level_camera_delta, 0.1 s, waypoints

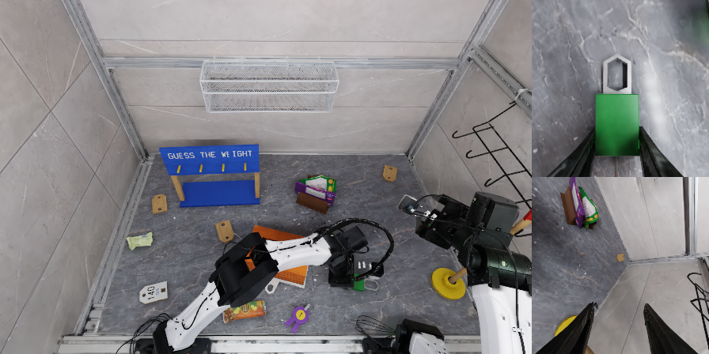R 408 587 386, 3 55 83, 42 -76 49, 60. L 258 873 319, 42 90 -8, -20 0 -98, 48. Camera 891, 1 77 64, 100 -1 0

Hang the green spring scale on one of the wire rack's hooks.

R501500500500501500501 L499499500500501501455
